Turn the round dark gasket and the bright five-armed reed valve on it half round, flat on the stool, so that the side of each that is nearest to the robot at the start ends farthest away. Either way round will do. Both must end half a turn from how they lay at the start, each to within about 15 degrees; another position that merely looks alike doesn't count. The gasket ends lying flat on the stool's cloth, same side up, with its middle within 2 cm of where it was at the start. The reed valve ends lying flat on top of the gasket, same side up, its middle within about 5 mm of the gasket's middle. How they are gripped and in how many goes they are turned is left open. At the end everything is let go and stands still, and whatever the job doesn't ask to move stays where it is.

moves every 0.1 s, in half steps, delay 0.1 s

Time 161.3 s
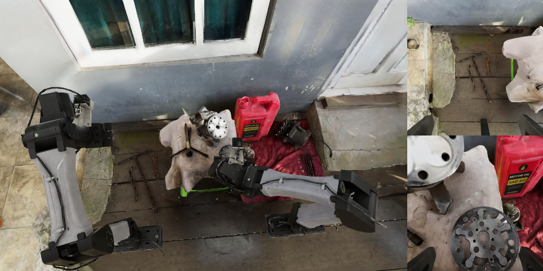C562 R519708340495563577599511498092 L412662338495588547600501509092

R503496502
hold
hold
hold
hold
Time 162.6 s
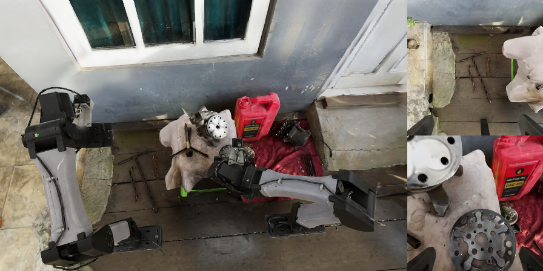C562 R519709340497562578600509497092 L412662338495588547600501509092

R506520499498500493500
R503518500498500493500
R503520500498500493500
R504522498496500492500
R504520498498500493500
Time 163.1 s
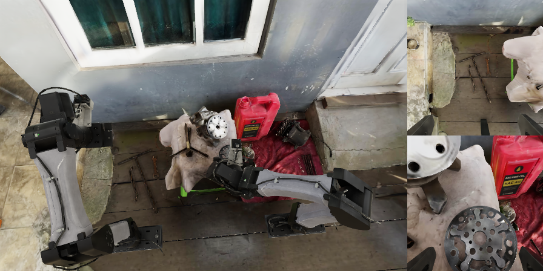C562 R519711340499563577600506497092 L412662338495588547600501509092

R504518498498500493500
R506520499498500493500
R506522499496500492500
R506520499498500493500
R506516499
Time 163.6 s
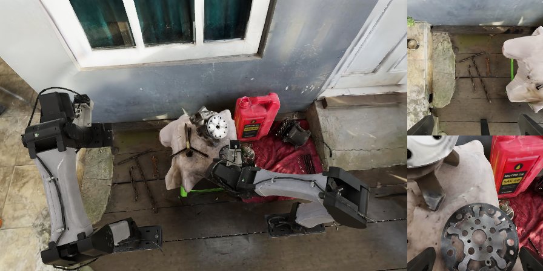C562 R519713339500564577600503497092 L412662338495588547600501509092

R504512501
R504510501
R504510501
R504510501
R503506500
R503506500
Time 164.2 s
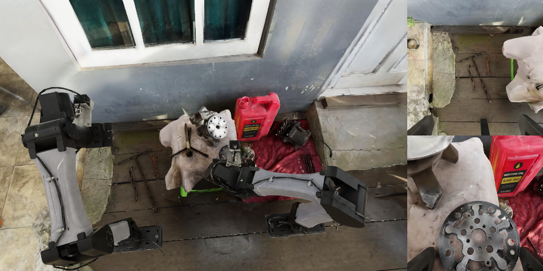C562 R519714339501564577600502497092 L412662338495588547600501509092

R503506500
R503506500
R503506500
R504506498
R502504497
R502504497
R504504498
R504504498
R501504498498500499495
R500502500500500500495
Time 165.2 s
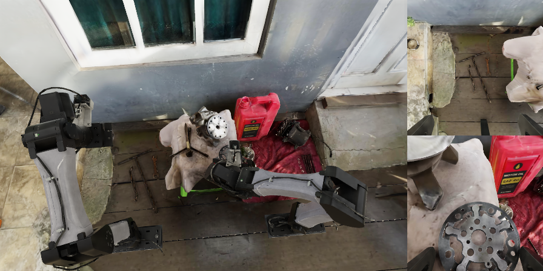C562 R519714340501564577600502497090 L412662338495588547600501509092

R500502500498500499493
hold
R500502500498500499494
R500502500500500497494
R500494500502500501495
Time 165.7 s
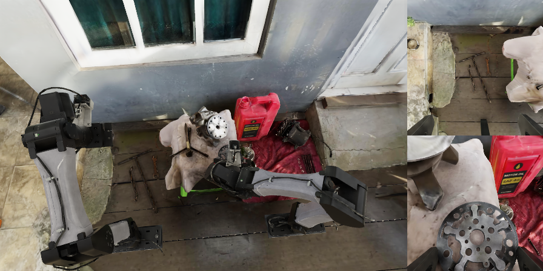C562 R519714340501564577600503497085 L412662338495588547600501509092

R498486499502500504505
R497478500502500507500
R495470504503500510500
R492466504504500511500
R489462504505500514500
R488462503505500514500
R489462504505500514500
R489464504505500514500
R488464506505500514500
R486464505505500514500
R486464505505500514500
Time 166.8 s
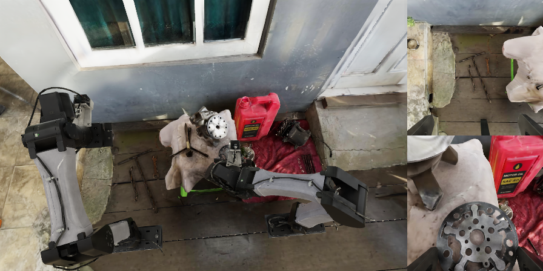C562 R520713340501564577600503497085 L412662338495588547600501509092

R488468503504500511500
R489476504504500508500
R492486504
R495494504
R496496502
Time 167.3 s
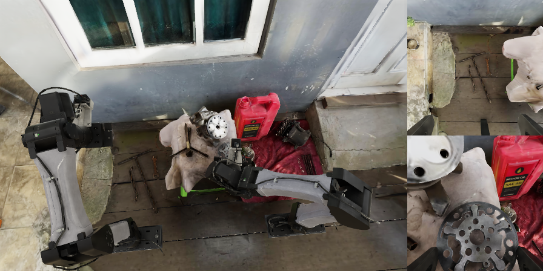C562 R519710340498562578600507497085 L412662338495588547600501509092

R496496502
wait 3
R500492500500498500500
R500486500
R501480498500490500500
R504480498501486498500
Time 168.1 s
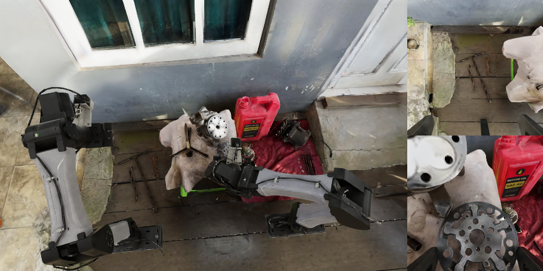C562 R518708340496561579600509498085 L412662338495588547600501509092

R506486495501476496500
R510498497499472494500
R511514496499464492500
R506518495500458493500
R499516494502454494500
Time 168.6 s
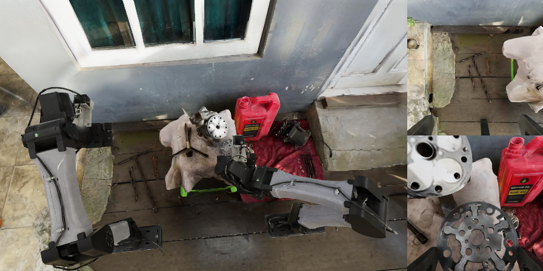C562 R521704340486561578599507512085 L412662338495588547600501509092

R494512495502450497500
R490508497502448497500
R488508496504446498500
R485508494504444498500
R483508492504442498500
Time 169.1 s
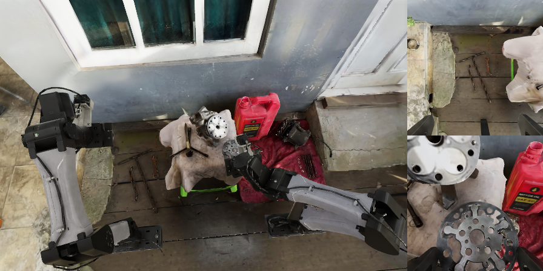C562 R525705341468561572592503539085 L412662338495588547600501509092

R482506491504440501500
R481506488504440501500
R478506486506438502500
R476502485508436503500
R475502484508436503500
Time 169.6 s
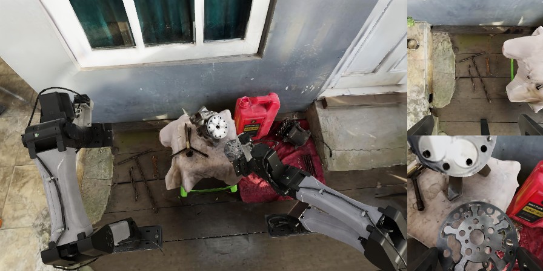C562 R527706342453562563581500559085 L412662338495588547600501509092

R476500482509436504500
R474500481509434504500
R477500480510434503500
R477502480509434502500
R478500479506436502500
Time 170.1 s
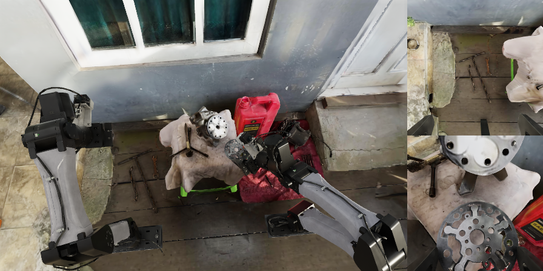C562 R528706342438561550561496579085 L412662338495588547600501509092

R477494480506436502500
R479490482506438505500
R481492478506438505500
R485496476505440504500
R485498476504440505500
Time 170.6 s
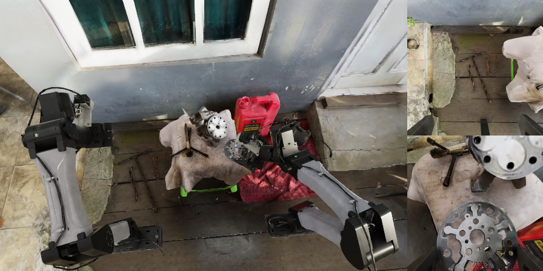C562 R528706343429562533536491593085 L412662338495588547600501509092

R486498475501442506500
R486502475501448506500
R486502472500452507500
R487504470497460508500
R489504474496468509500
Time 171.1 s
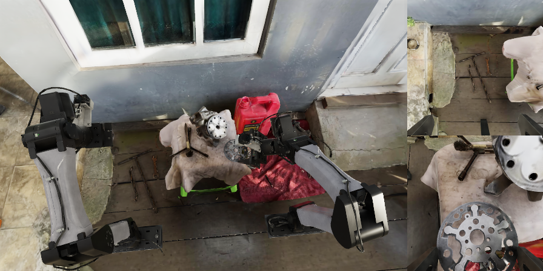C562 R528706344426565517511487599085 L412662338495588547600501509092

R491502476493476510500
R490500477492482511500
R488498479490488513500
R489498482490490513500
R488498483490492513500
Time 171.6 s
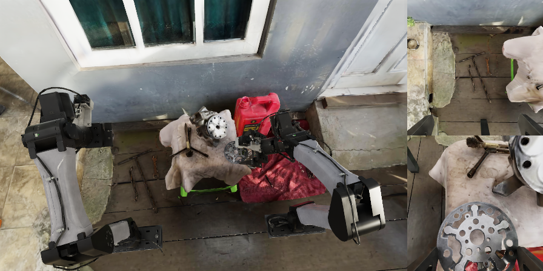C562 R528707342425565511503486599085 L412662338495588547600501509092

R489498484490492513500
R491496488493494510500
R494496491495496506500
R496496495
hold
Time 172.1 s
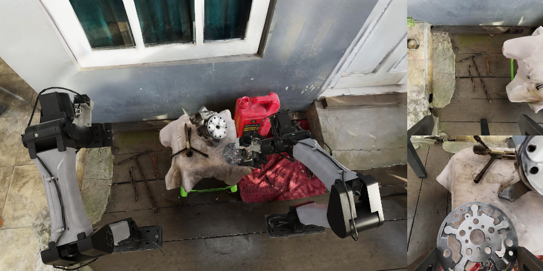C562 R527707341422562507501489599085 L412662338495588547600501509092

hold
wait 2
R500508500496500499500
R500516500494500498500
R500524500490500497500
R500526500490500497500
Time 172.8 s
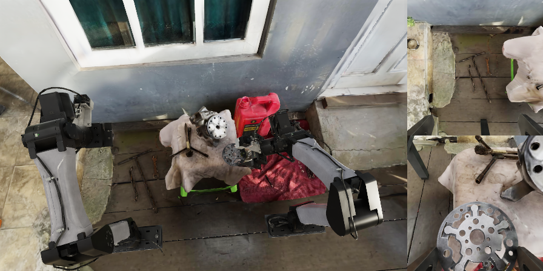C562 R527708341422562505500493600085 L412662338495588547600501509092

R500526500490500497500
R500524500490500497500
R500520500491500498500
R500518500492500497500
R500512500
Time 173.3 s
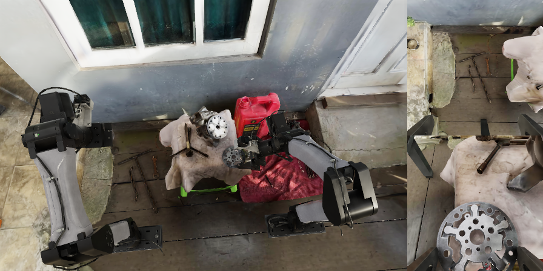C562 R527713340423564500500500600085 L412662338495588547600501509092

R500510500
R500506500498500499514
R500506500498500499508
R500506500498500499506
R500504500
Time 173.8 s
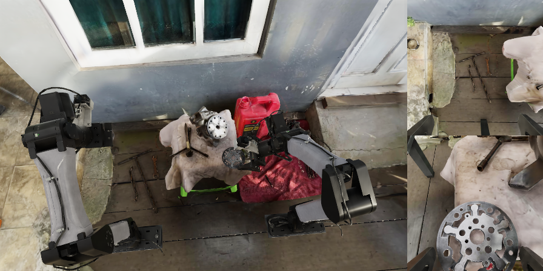C562 R527714340423564499500501600092 L412662338495588547600501509092

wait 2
R499498502
R500494503503500500500
R500486503504500501500
R500480500507500500500
R501470498507500500500
R501458498506500502500
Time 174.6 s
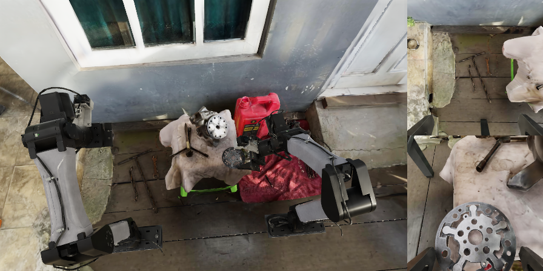C562 R527713341423564500500501600092 L412662338495588547600501509092

R511450498506500502500
R521448496
R534452491
R541456486
R535466484
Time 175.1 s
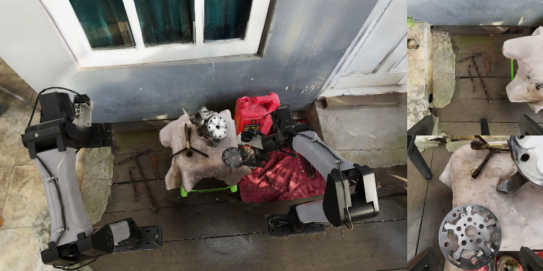C562 R531706343423563503502498600092 L412662338495588547600501509092

R526474479501496498500
R518478479
R512480481
R508482486
R504486488
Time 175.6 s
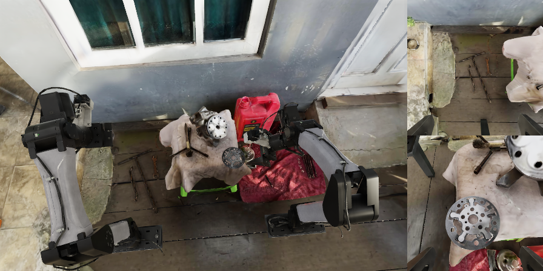C562 R534704341423564501500499600092 L412662338495588547600501509092

R503486490
R503486492
R502488494
R501492496
hold
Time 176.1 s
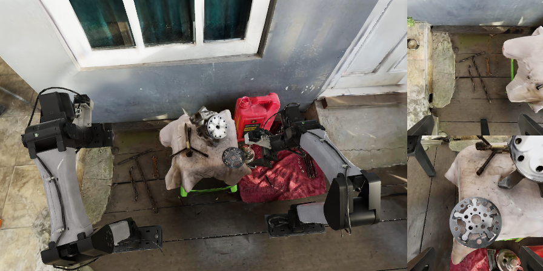C562 R535702340423564502500498600092 L412662338495588547600501509092

hold
hold
hold
hold
hold
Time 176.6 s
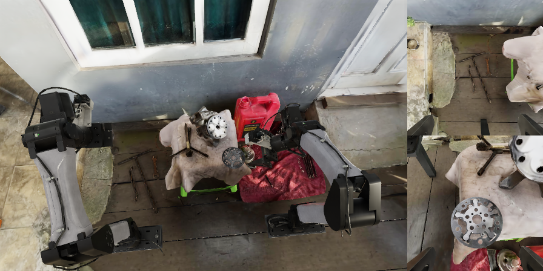C562 R535702340423564501500498600092 L412662338495588547600501509092

hold
hold
hold
hold
hold
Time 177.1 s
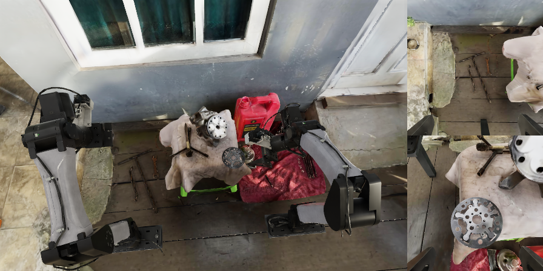C562 R535702340423564501500498600092 L412662338495588547600501509092

hold
hold
hold
hold
hold
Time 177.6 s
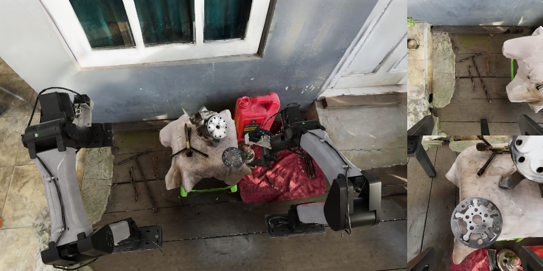C562 R535702340423564501500498600092 L412662338495588547600501509092

done
